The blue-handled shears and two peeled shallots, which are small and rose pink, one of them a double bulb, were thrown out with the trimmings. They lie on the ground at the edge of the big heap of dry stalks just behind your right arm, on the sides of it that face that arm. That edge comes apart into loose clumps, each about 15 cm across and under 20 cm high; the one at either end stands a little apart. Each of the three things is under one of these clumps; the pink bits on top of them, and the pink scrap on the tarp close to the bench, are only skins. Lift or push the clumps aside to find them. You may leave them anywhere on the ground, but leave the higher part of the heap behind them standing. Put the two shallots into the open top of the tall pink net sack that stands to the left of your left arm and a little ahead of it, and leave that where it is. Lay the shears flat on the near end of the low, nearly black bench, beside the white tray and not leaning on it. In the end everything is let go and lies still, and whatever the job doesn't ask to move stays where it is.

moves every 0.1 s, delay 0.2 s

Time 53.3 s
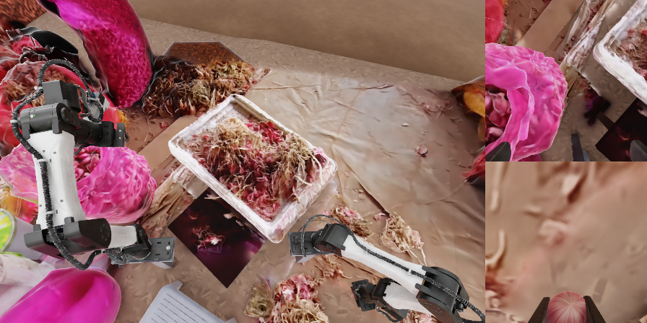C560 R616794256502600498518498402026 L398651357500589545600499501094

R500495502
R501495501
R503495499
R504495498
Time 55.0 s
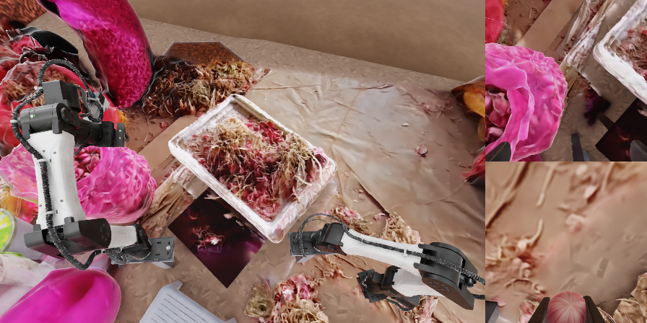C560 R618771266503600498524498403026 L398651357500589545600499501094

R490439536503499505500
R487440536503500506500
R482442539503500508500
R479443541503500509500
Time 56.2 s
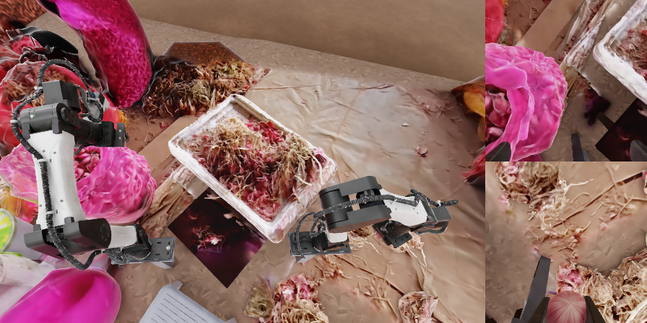C560 R614709304510599502551496414026 L398651357500589545600499501094

R477449550504483499500
R476450551504482498500
R475459544504485498500
R477467536503487498500
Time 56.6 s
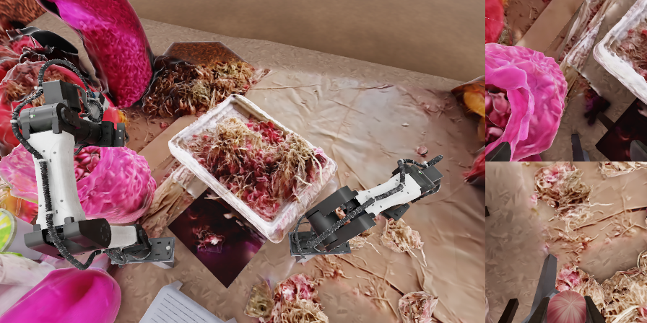C560 R606693321513599508571496430026 L398651357500589545600499501094

R477475529502487499500
R477478529502484499500
R475481529502481499500
R473483529502479499500
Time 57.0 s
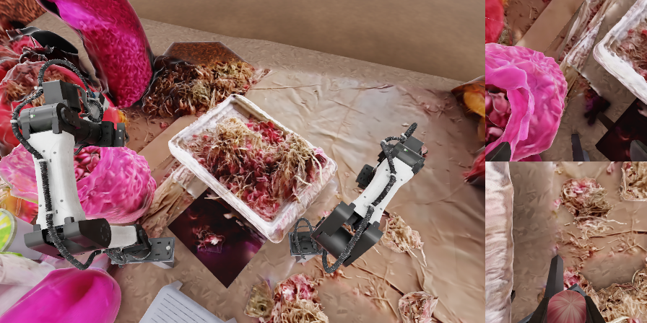C560 R596684332512598513584497446026 L398651357500589545600499501094

R470488527502478499500
R468491526502478499500
R466494524502478499500
R465494523503478499500
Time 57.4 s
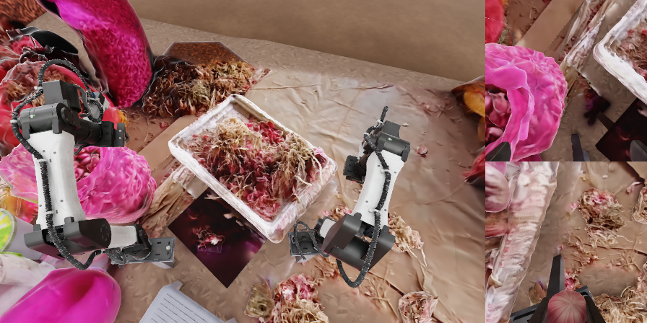C560 R584681339508598516596497471026 L398651357500589545600499501094

R465495520503478499500
R464495519503478499500
R463497516503478499500
R462498515502477499500
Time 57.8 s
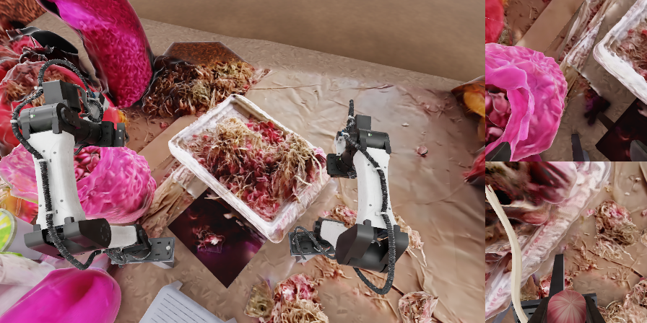C560 R572681343503598518600498496026 L398651357500589545600499501094

R461500512502477499500
R460501510501477499500
R460503508501478500500
R460505506501478500500
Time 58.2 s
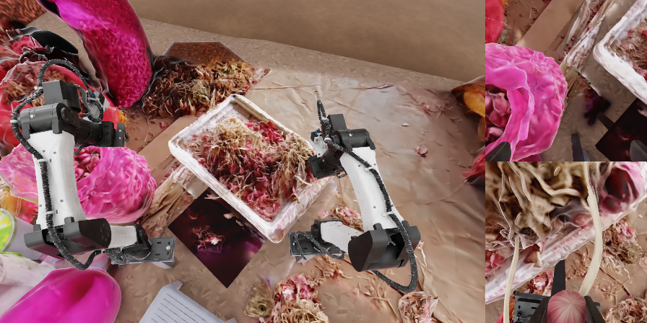C560 R556681343497599517596498528026 L398651357500589545600499501094

R460507503502479500500
R458510500502478500500
R459513497501480500500
R460515495501481500500
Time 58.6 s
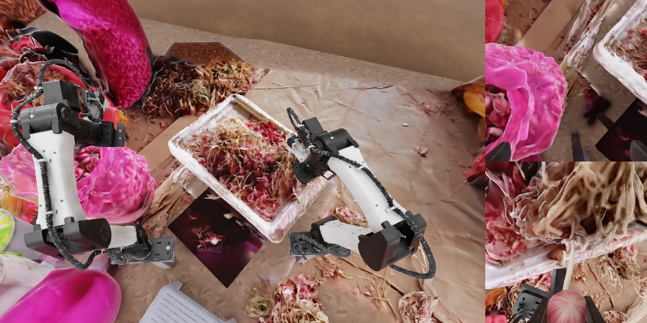C560 R544683339493599514585498553026 L398651357500589545600499501094

R461516493501485500500
R461517491501487499500
R462518490502490499500
R463519489502491499500
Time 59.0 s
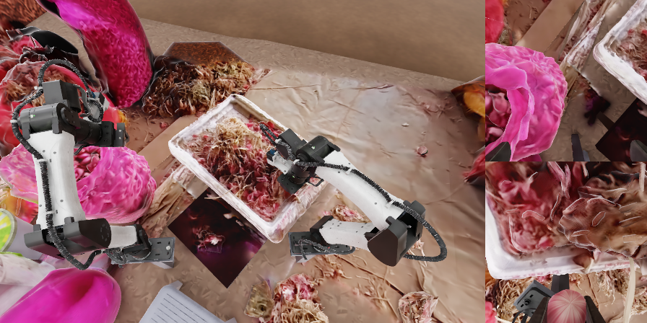C560 R532687332492599509570499571026 L398651357500589545600499501094

R464520487502493499500
R464520485502493500500
R464521483502494500500
R464521482501494500500
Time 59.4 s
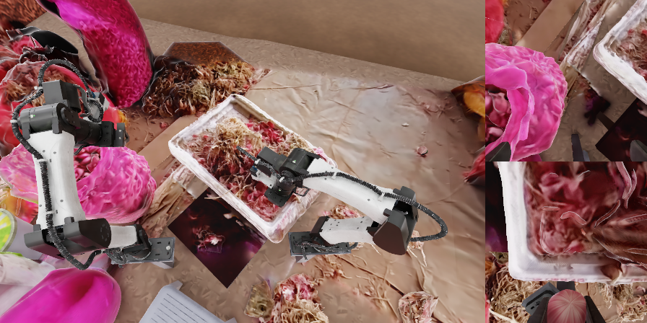C560 R523692323494600507559498581026 L398651357500589545600499501094

R463521482501494500500
R463521481501493500500
R463522480501493500500
R463522479501493501500
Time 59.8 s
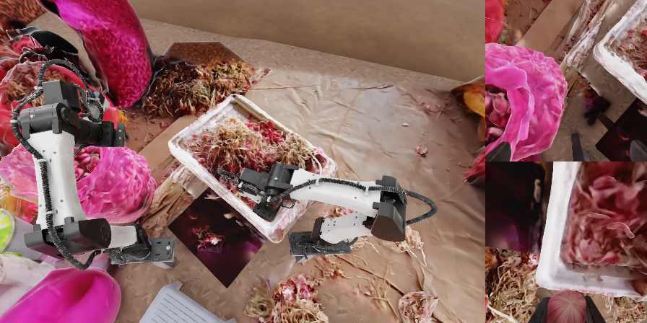C560 R514698314496600505548498587026 L398651357500589545600499501094

R462522478501493501500
R461522478501492501500
R459521477500492502500
R456519476500492503500
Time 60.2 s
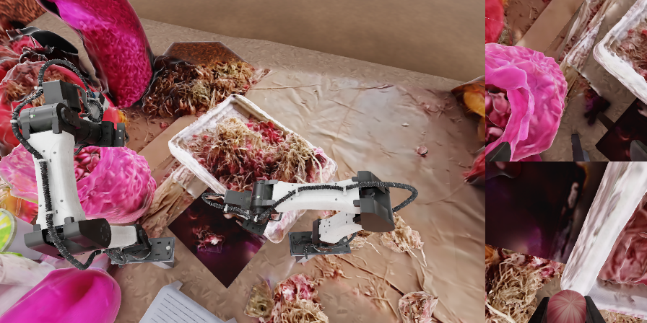C560 R507704306499600503539497592026 L398651357500589545600499501094

R453516475500491504500
R452516473499491504500
R454518472498491504500
R455519472498490503500
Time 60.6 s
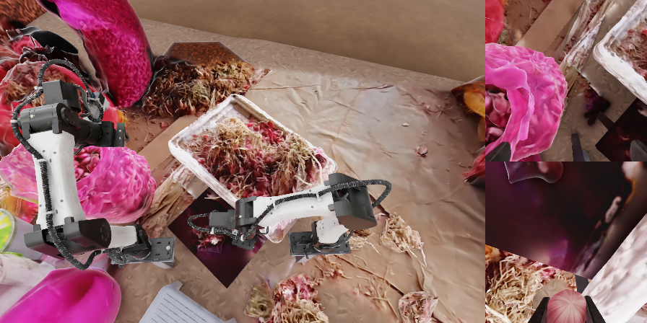C560 R498711295502600503526496596026 L398651357500589545600499501094

R457523471497489503500
R459524472497489502500
R468520479497492502500
R474521485497495503500
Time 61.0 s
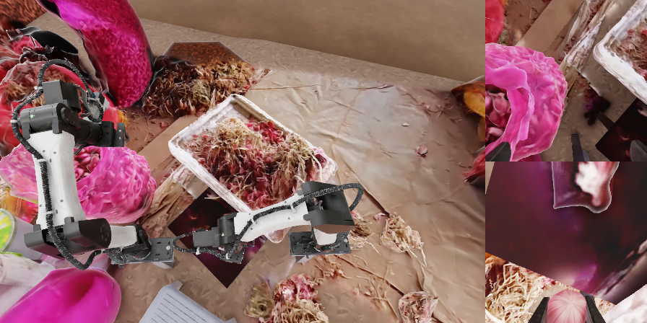C560 R490716288503600503517496598026 L398651357500589545600499501094

R478522489497497504500
R480523490497498503500
R484524492498498502500
R487524493498498502500
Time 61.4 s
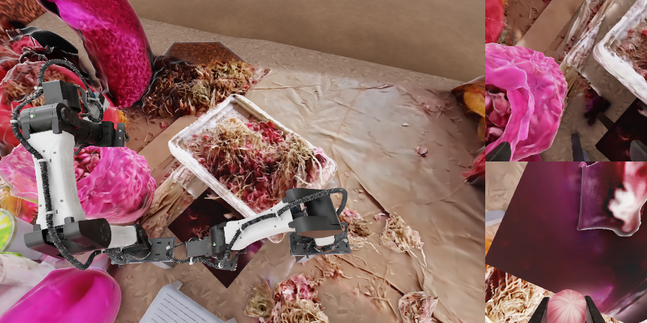C560 R485721284502600503513497599026 L398651357500589545600499501094

R488522495498498502500
R491522496
R494523496
R496520497
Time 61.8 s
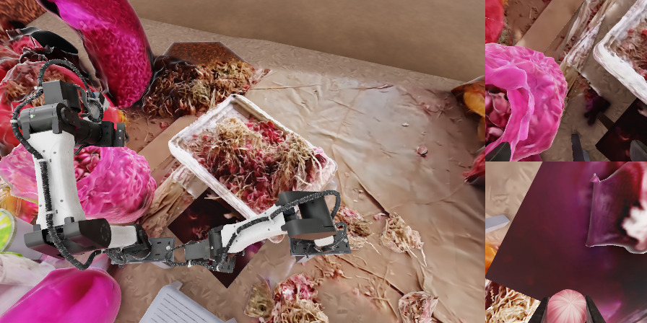C560 R483725283500600502513498599026 L398651357500589545600499501094

R496520497
R495520497
R496520497
R496518497
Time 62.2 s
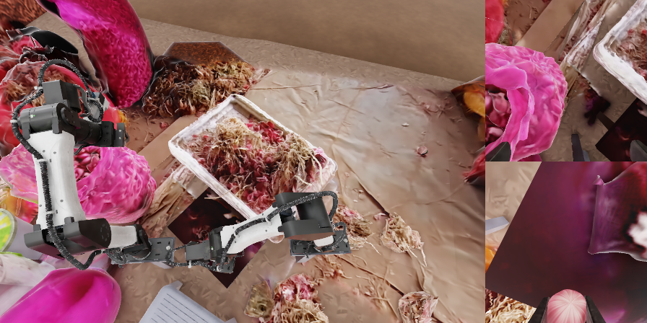C560 R483727283500600502513498599026 L398651357500589545600499501094

R497516497
R496514497498499500533
R497514497498499500533
R497514497498499499518
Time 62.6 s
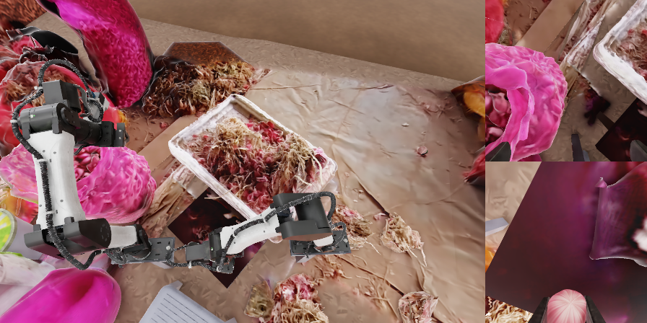C560 R482728283500600502513498599040 L398651357500589545600499501094

R498513497
R498511498
R497506498
R498502499
